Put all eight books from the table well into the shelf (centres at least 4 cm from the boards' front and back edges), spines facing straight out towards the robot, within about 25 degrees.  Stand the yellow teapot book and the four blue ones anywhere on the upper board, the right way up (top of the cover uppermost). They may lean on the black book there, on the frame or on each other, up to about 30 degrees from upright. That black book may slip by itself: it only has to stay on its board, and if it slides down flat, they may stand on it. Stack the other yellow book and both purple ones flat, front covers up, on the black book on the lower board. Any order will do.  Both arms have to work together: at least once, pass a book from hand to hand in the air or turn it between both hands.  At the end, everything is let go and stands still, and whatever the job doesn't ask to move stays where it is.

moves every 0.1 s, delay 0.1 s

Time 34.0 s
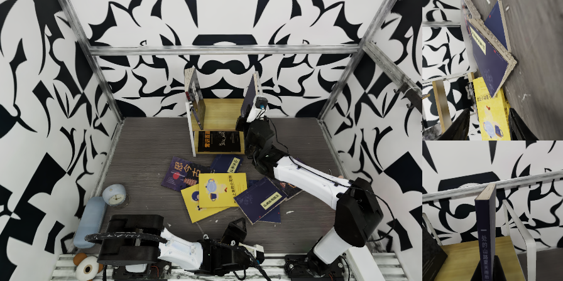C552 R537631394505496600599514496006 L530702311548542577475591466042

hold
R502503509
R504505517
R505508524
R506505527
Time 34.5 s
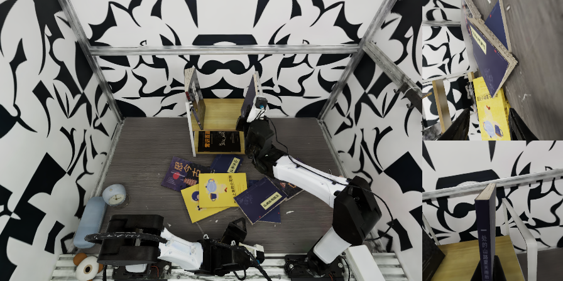C552 R538636398506498600599512495006 L530702311548542577476591465042

R504498524503498502495
R503491522504497503495
R500486514505497504495
R500489511504498503495
R500493508503498503495
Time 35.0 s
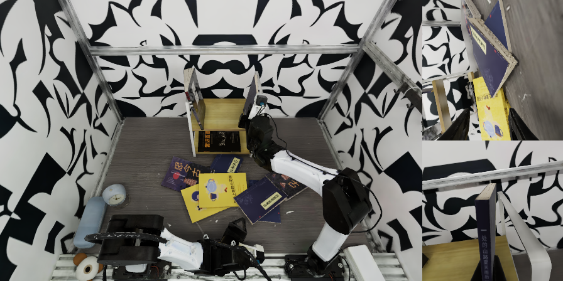C552 R540640405505499600599511495006 L530702311548542577476591465043

R500492507503498503495
R502495506503499502495
R503498505502499502495
R503499504
R503502503
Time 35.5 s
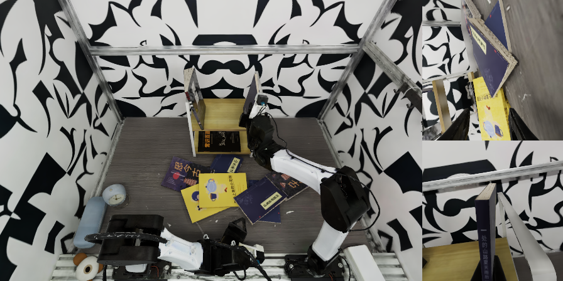C552 R541640407504497600599513496006 L530702311548542577476591465043

R503505502
R503508502
R502506502
R501505502
R501505502
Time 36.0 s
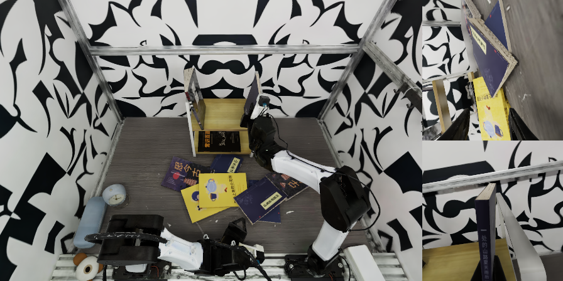C552 R542641407504496600599514497006 L530702311548542577476591465043

R500505502
R500505502
R500505502
R500505502
R500505501
R500504501
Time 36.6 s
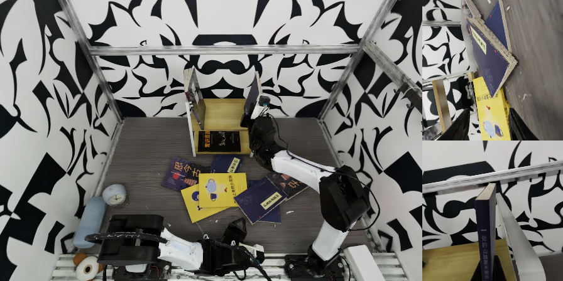C552 R543641407504495600599514497006 L530702311548542577476591465043

R500504501
R499504501
R499504500
R499504500
R499504500
R499504500
R499504500
R499504500
R499504500
R498502500499500499518
R498500500499500499518
R499500501499501499514
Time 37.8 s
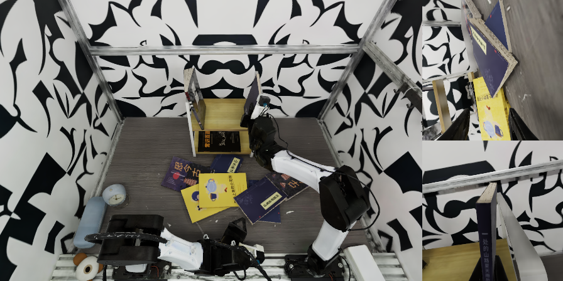C552 R542642407502496600599514498015 L530702311548542577476591465043

R504495501
R504491489502502501500
R504488478503502502500
R505487467504503502500
R504476462506503504500
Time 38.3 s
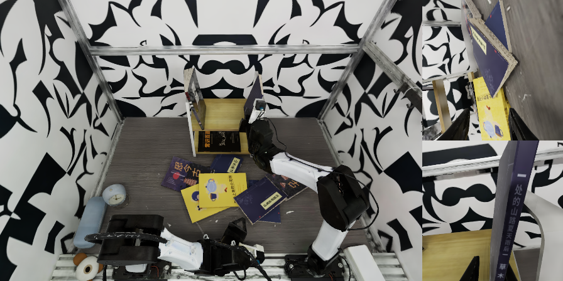C552 R541651405502504600600509498023 L530702311548542577476591465043

R504465463509503506500
R507462474510503506500
R509466479509504506500
R508471481508504505500
R506473480507503504500
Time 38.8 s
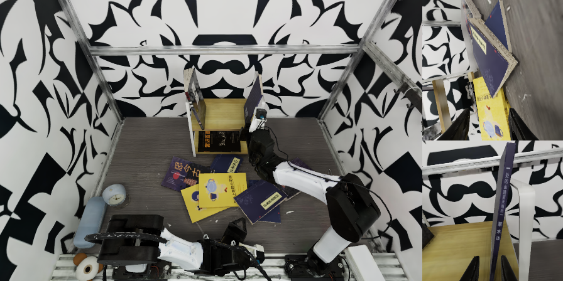C552 R540649396502503600600509498023 L530702311548542577476591465043

R505471480507503505500
R507469482508503505500
R507470483508503505500
R507473484507503505500
R506473484507502505500
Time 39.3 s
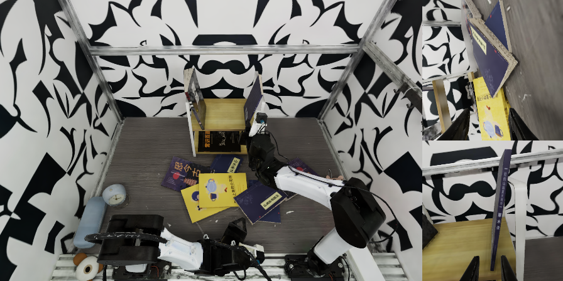C552 R540649391502502600600510498023 L530702311548542577476591465043

R507473486507502505500
R507472489507503505500
R507472492507503505500
R506473493507502505500
R506473493507502504500
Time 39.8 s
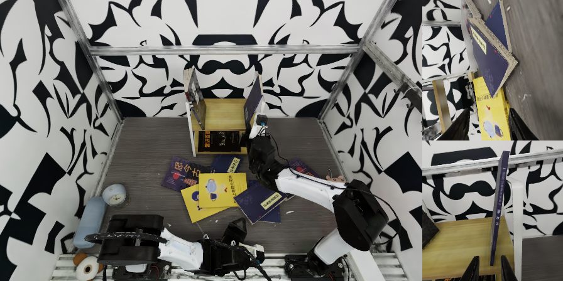C552 R540649390502502600600510498023 L530702311548542577476591465043

R506473493507502504500
R505475493507502504500
R504482495505501503500
R502492498
hold
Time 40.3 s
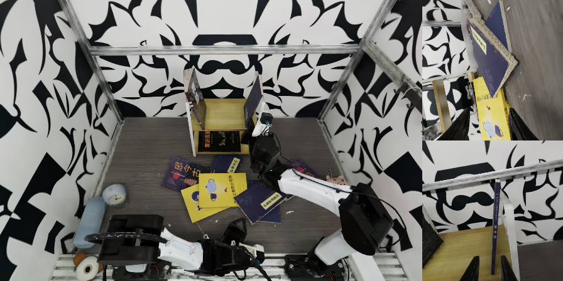C552 R542641388504495600599515497023 L530702311548542577476591465043

R499503501
R499503501
R499503501
R499503501
R499503501
R499503501
R499503501
R499503501
R499503501
R505516496494496499500 L501501506501502501505
R512529491489492498500 L502503512502503503505
R514532489488490498500 L501504513502503503500
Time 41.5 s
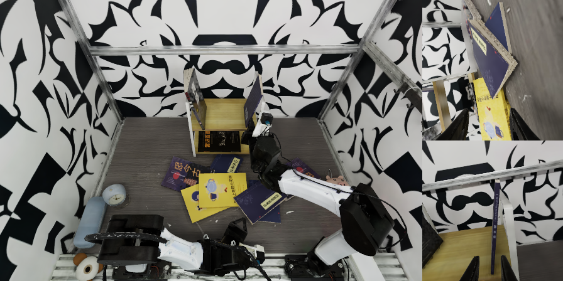C552 R542645386501500600599512499023 L531701311550542576476591466047

R516530488487488500495 L499507517502503504500
R514531487487486501495 L498510517502504506500
R510531487487487501500 L498512515502504506500
R510535486486486500500 L498513514502505506500
R509537485485484501500 L499515513502505507500
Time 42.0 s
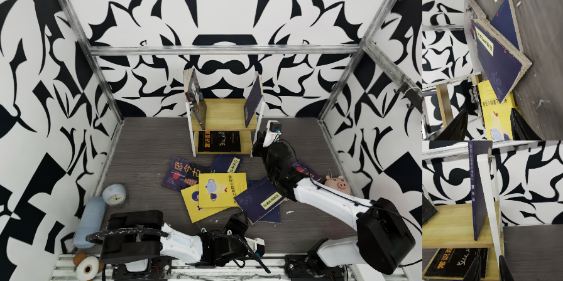C552 R550657382490516598599510509018 L532701317552541575473591469047

R510534486486486501500 L498515512502504506500
R510534484485485501494 L498516511502503506500
R508534483485484501494 L498516509501503505500
R507532483486485501500 L497516508501503505500
R508534482486485500500 L497516508501502504500
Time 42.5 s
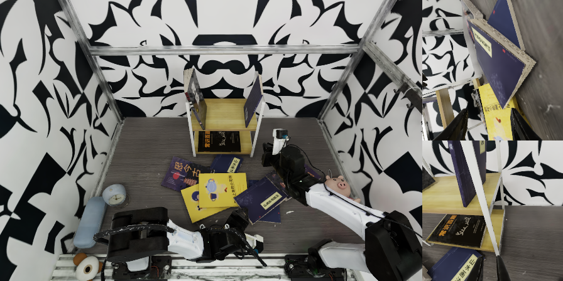C552 R558671377477534591597512520013 L533703321553541574469591472047

R507536481485483500500 L497517507500502504500
R507532483487485500500 L497517506500501504500
R508533481486484500495 L496517507500501504500
R507534479486482500495 L497517508500501504500
R506531481487484500500 L496516508500501504500
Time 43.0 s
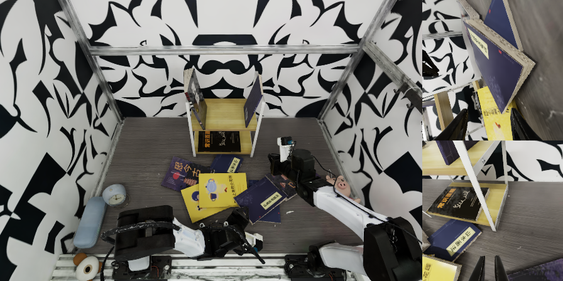C552 R564684372465549580594516531006 L534705323554541573467591474047

R507535480486483500500 L496516507500501504500
R507539479485482500500 L497516506500501503500
R505538479486483500500 L497517505
R506539479486484500500 L496518505
R503539479487484500500 L496516504
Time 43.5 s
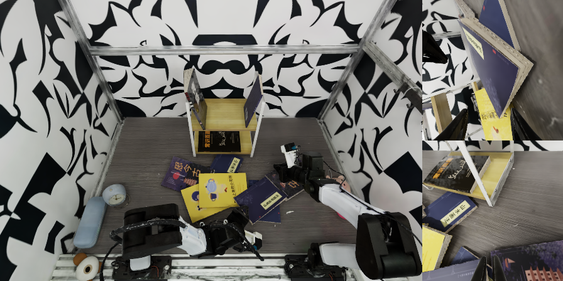C552 R570695368456561567589520540006 L534707324554541573466590474047

R501532482490487501500 L496514504
R500529485493490501494 L495514504
R497524488496492502494 L495514504
R497525490496493502500 L495514504
R497521494498495502500 L495515504
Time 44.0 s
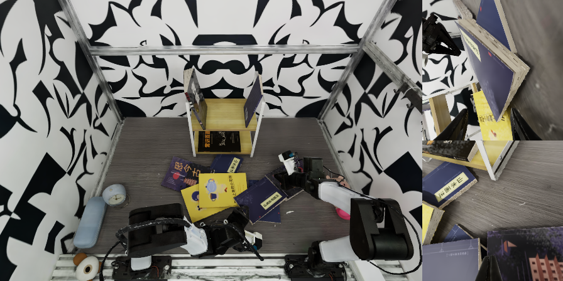C552 R571707363451568554585524547000 L535709325555541573466591475047

R497515497500496502500 L495514504
R496511499502497503500 L495514504
R496508499502498503500 L495512504
R497505499501498503500 L495515504
R497501500501498503500 L494517504
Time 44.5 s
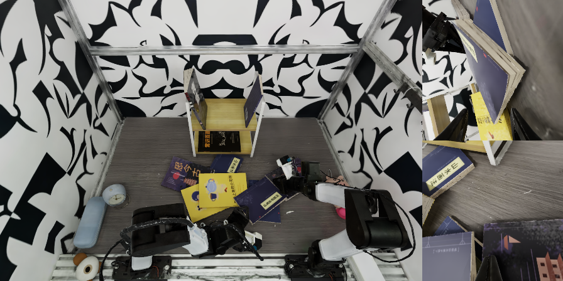C552 R571714362450569551584525549000 L535710325555541573466591475047

R497499500501498503500 L494520503
R497500499 L494519503
R497500498 L494516503
R497501498 L494513503
R498501497 L493511503
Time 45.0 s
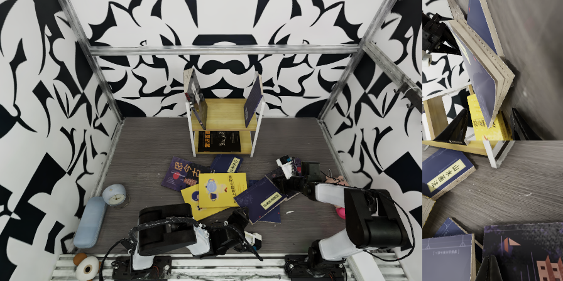C552 R571713362448568552583525550000 L535713325555541573466591475047

R499502498 L493511503
R499501498 L492512503500499503500
L493511502500499503500
L496507501
L496506500
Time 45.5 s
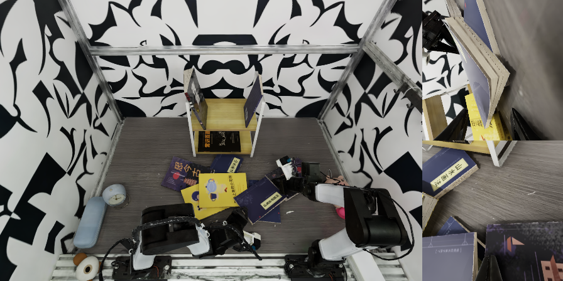C552 R570714362447567551582526551000 L534715326554541573466591475047

L496506500
L496506499
L497506499499500503500
L497506499499500503500
L497506499499500503500
L497506499499500503500
L497505499499500503500
L497505499
L497505499
R499500499 L500504504
R497500498 L503503508
R496500497 L507501514
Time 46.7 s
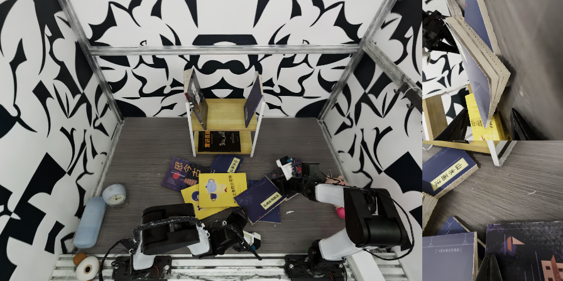C552 R570714361447568551582527551000 L534715326554541574467591475047

R496499498 L510502516
R496498499 L513499515
R498498500 L514497512
L515493511
L516489512
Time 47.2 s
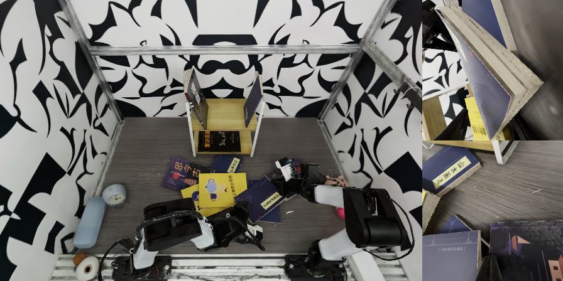C552 R569714361446567551582527551000 L537715333551543574464589473047

L518483514
L519476515501502497500
L516471512501501493485
L512466509502500490485
L511458507503498485477
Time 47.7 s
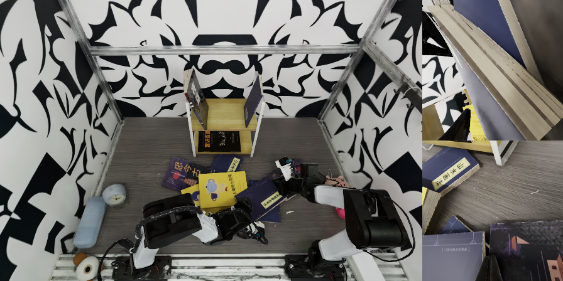C552 R569714361447567552582526550000 L538716336550550571457585470033

L512449508504497481485
L514443508505496478474
L512444508505495477481
L509456506503496482487
L502480502500498493494
